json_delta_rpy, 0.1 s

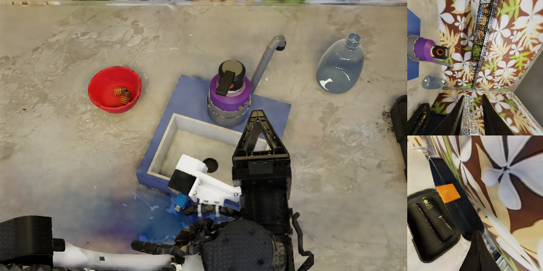R 230 -547 188, 47 -50 -73, -54 -82 21, 0. L 259 -72 257, 100 0 9, -9 17 98, 30. Camera 4 0 696, 48 0 -88, 0 -100 0

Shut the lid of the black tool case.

{"right": {"position": {"x": 0.7, "y": -1.3, "z": 0.5}, "rotation": {"roll": 0.3, "pitch": 0.2, "yaw": -0.1}}, "left": {"grip": 0.32}}
